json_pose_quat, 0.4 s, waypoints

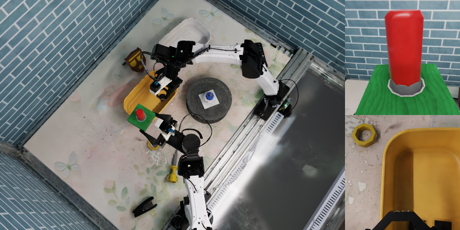R 387 11 140, -4 63 -77, 100 0 -5, 49. L 310 173 317, 99 10 0, 10 -99 2, 72. Camera 72 344 1417, 17 -21 -96, -79 -62 0
{"right": {"position": [0.387, 0.011, 0.140], "rotation": [0.254, -0.671, -0.661, -0.221], "gripper": 0.049}, "left": {"position": [0.310, 0.173, 0.317], "rotation": [0.029, -0.706, -0.044, -0.706], "gripper": 0.072}}

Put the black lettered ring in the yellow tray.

{"right": {"position": [0.435, 0.066, 0.086], "rotation": [0.231, -0.688, -0.637, -0.258], "gripper": 0.006}, "left": {"gripper": 0.031}}
